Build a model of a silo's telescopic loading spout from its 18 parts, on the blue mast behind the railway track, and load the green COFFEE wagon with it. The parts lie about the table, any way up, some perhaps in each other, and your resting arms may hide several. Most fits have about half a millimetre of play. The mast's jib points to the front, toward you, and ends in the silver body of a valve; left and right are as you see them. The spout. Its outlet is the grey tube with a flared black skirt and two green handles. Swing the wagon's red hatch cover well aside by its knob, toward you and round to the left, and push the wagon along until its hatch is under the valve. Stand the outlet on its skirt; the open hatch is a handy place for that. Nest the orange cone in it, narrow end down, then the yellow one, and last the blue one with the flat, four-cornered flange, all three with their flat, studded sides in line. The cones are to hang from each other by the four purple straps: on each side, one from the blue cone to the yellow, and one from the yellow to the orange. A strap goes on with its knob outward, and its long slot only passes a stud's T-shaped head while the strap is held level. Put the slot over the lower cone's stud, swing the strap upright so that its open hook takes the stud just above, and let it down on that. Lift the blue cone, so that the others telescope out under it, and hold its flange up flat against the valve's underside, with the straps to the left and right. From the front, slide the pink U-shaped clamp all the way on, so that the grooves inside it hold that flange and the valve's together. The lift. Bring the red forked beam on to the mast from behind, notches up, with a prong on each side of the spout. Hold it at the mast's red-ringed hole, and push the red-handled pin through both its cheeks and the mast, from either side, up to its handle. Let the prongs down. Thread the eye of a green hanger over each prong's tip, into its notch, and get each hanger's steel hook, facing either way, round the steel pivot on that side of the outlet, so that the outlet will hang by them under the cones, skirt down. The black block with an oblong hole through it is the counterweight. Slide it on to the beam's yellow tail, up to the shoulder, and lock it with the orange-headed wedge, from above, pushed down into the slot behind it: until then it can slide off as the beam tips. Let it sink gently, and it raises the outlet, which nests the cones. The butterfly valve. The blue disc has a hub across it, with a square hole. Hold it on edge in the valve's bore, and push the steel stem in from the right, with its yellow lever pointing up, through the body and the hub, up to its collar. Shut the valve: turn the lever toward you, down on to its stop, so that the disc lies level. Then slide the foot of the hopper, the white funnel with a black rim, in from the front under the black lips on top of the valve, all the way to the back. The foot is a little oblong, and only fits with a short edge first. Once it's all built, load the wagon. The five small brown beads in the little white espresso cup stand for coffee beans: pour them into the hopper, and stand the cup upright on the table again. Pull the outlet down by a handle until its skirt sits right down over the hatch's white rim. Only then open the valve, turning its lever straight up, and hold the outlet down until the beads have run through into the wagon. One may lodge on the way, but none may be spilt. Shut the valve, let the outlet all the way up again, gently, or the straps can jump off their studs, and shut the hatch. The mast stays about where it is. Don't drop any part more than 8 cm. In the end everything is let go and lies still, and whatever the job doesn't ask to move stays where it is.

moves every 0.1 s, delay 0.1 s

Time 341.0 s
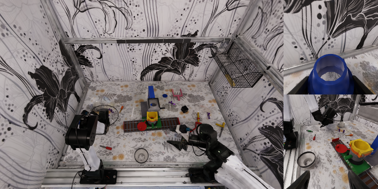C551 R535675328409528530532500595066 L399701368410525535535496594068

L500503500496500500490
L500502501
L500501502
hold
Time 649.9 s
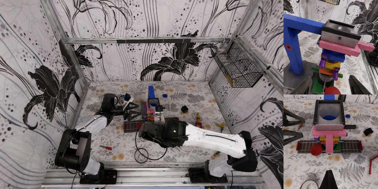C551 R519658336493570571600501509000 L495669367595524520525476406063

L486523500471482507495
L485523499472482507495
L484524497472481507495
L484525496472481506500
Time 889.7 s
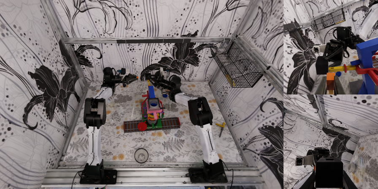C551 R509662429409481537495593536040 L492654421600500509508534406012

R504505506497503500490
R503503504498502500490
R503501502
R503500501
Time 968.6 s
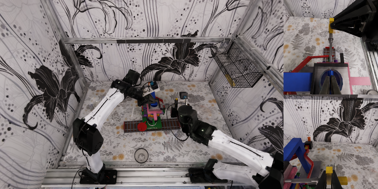C551 R548650368493524597600500507009 L518651368580560503508495400003

L499503500
L499503500
L499503500
L498503500
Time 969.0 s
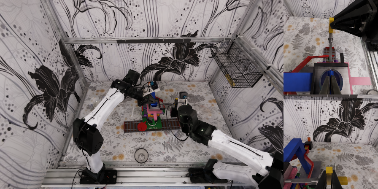C551 R548650368493524597600500507009 L518651368580560503508495400003

L498503500
L498503500
hold
hold
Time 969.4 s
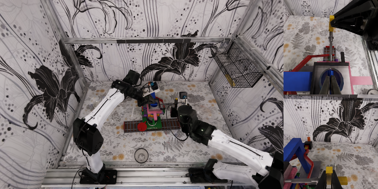C551 R548650368493524597600499507009 L518652368579561504508496400003

hold
L500498500
L500498500
L500498500
L500498500
L500498500
L500498500
R499499500 L500498500
R498499501 L500498499
R498500500 L500498499
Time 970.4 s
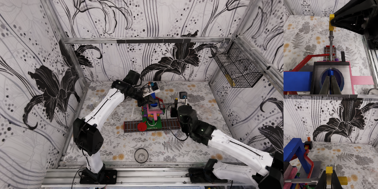C551 R547650368493524597600499507009 L518652368578562504507497400003

R498501499 L500498499
R499501499 L500498499
R499500499 L500497499
R499500500 L500497499
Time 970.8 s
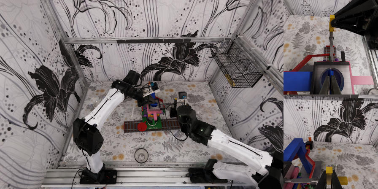C551 R546649368493524597600499508009 L518652368578562504507497400003

R499499500 L500497499
R499500501 L501497499
R499501501 L501497499
R499501500 L500497499
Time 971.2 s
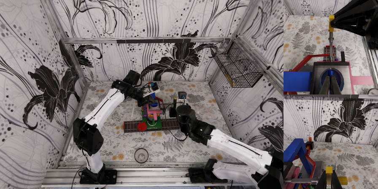C551 R546649368493524597600499507009 L518652368578562504507497400003

R498501500 L500497499
R498500499 L500497500
R499499499
R499499500
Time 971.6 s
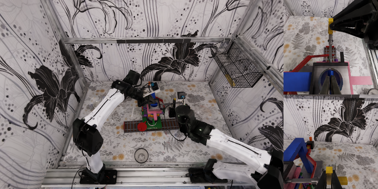C551 R545650368493524597600499508009 L518651368579562504507497400003

R499499501
hold
hold
hold
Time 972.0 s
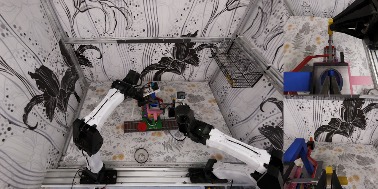C551 R545649368493524597600499507009 L518651368579562504507497400003

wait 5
R499500500
L500502500
R499500499
R499500499 L500502500499500501497
R498500500 L500502500
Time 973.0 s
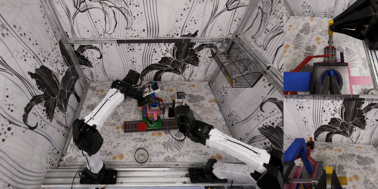C551 R544650368493524597600499507009 L518651368579562504507497400003

hold
R498500500 L500503500
R498499500 L500504500
R498499500 L500504501
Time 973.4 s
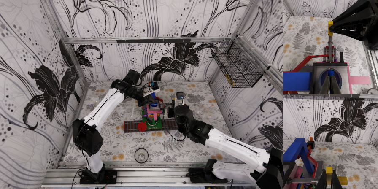C551 R544650368493524597600499507009 L518650367578562504508497400003

L501504501
L501504501
L501503500
L500503501
L500503501
L500503501
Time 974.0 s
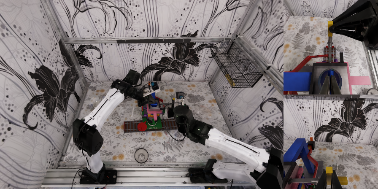C551 R544649368493524597600499507009 L518651367578562504507497400003

hold
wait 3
R499500500
R498501500
R498501500
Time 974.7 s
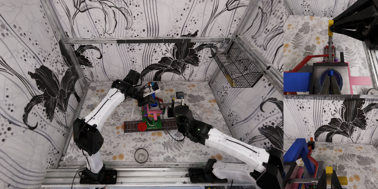C551 R543649368493524597600499507009 L518651368578562504507497400003

R498502499
R498500499
R497500499
R497499500
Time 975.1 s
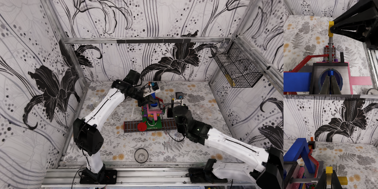C551 R543650368494524597600499507009 L518651368578562504508497400003

R497499500
R496500500
R496501500
R497502500
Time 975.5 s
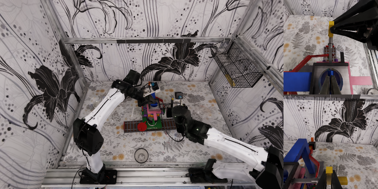C551 R542649368494524597600499507009 L518651368578562504508497400003

R497503500
R496502499
R496501499
R496501499
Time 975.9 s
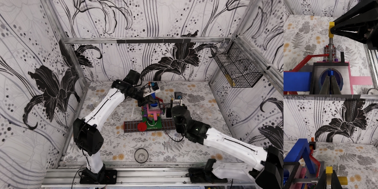C551 R541649368494524597600499507009 L518651368578563504508497400003

R498501500
hold
hold
hold
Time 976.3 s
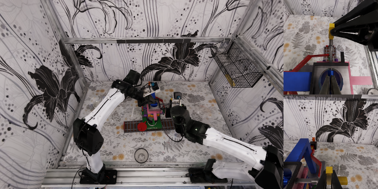C551 R541649368493524597600499507009 L518652368578563504508497400003

hold
R499501501
R498502501
R497502501
R497502500
R498502500
R498501499
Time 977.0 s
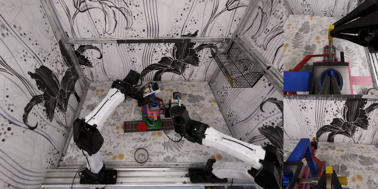C551 R540649368493524597600499507009 L518652368578563504508497400003

R498501500
R498500500
R498501501
R498501501
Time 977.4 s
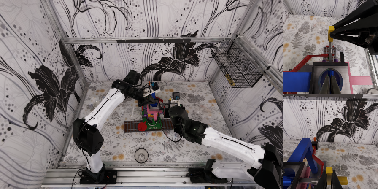C551 R539649368493524597600499507009 L518652368578562504508497400003

R498502501
R497503500
R497502499
R496502499
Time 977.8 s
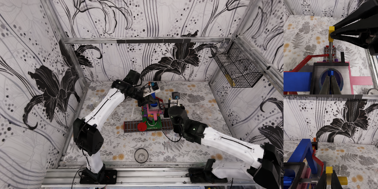C551 R539649368494523597600499506009 L518651368578562504508497400003

R496502500
R496502500
R498502500
R498502500
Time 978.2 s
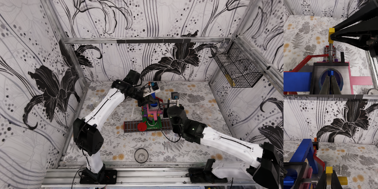C551 R538649367494523597600499507009 L518651368578562504508497400003

R499502500
R500502500
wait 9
R499502500 L500500500500499500514
R497502500 L500500500500499500509
R496502500 L493495499500499500506
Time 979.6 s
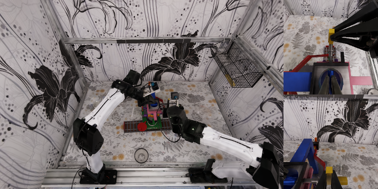C551 R537649367493524597600499507009 L518651368578562504508497400009

R495501500 L487490499
R495501500 L480484498
R495501500 L477478499
R496501500 L477474500
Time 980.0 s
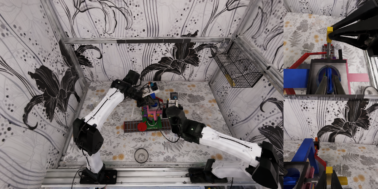C551 R536650367493524597600499507009 L516652367577563502508494401012

R496501500 L480475498503501499500
R497501500 L486481496503501499500
R496501500 L491486496
R495501500 L494490497
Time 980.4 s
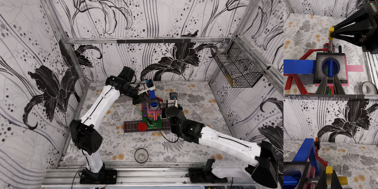C551 R536650367493524597600499507009 L511647367578563503508494401012

R494501500 L495490498
R494501500 L495490499503500499500
R495501500 L496489500503500499500
R496501501 L496490500503500499500
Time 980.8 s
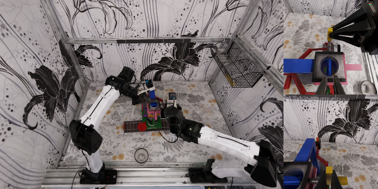C551 R535650367493523597600499507009 L510647367578563502508494400012

R497501500 L498492500
R497502500 L499495500
R497501499
R496501499
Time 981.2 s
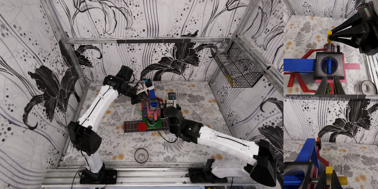C551 R534650367493523597600499507009 L510644366578562504507496400012

R496500499 L500502501
R495500500 L500503501
R496500500 L500502501
R496501501 L500502501
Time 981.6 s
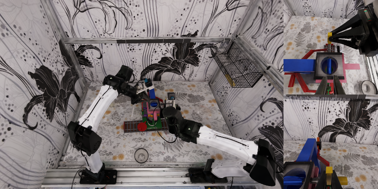C551 R533650367494523597600499507009 L510644366578562504507497400012

R496501500 L500502501
R496502500 L500502501
R496501499 L500502501
R495501499 L500502501
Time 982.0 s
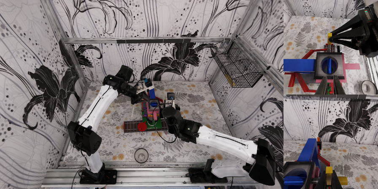C551 R533649367494523597600499507009 L509644366578562504508497400012

R495501499 L501502501
R494501500 L501502500
R495501500 L501502500
R495501500 L500502501
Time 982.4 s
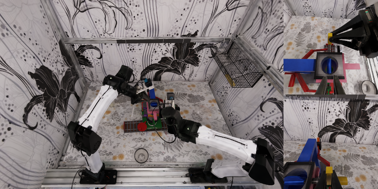C551 R533649367495523597600499506009 L509644366578562504508497400012

R495502500 L500502501
R495502500 L501502500
R495501500
R496501500 L500502501
R496501500 L500502501
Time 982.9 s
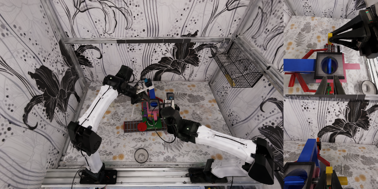C551 R533649367495523597600498505009 L509644366578562504508497400012

R497501500
R497501500
R497501500
R497501500
R497501500
R497501500
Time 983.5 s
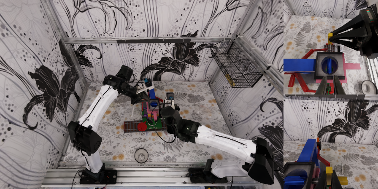C551 R533649367495523597600498505009 L509644367578562504508496400012

R497501500
R497501500
R497501500
R498501501499498501491
R498502501499497501491
R498502501499496500491
R499502501499496500491
R498502502499496500491
R497502501499496500491
R496503501499496500491
R496503500499496501491
R495503500499496501491
R495502500499496500491
R495502500499496500491
R495501501499496500491
R495502501499496500491
R494502502499496500491
R494503501499496500491
R494503501499496500491
R493503500499497500491
R493502500499496500491
R492502500499496500491
R492502501499497501491
R492502501499497501491
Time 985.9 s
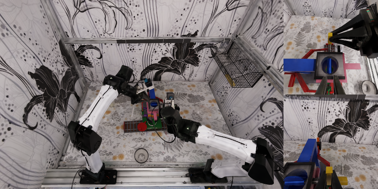C551 R533649367495523597600498505009 L509644367578562504508496400012

R492502501499497501491
R492502501499496501491
R492502501499496501491
R492502501500496501491
R492502501500496501491
R492502501500496501491
R492502501499496501491
R492502501500496501491
R492502501500496501491
R492502501500496501491
R492502501499496501491
R492502501499496501491
R494502501500496502491
R496503501500496502491
R497503501500496502491
R499503501500496503491
R500503501500496503491
R501503501500496504491
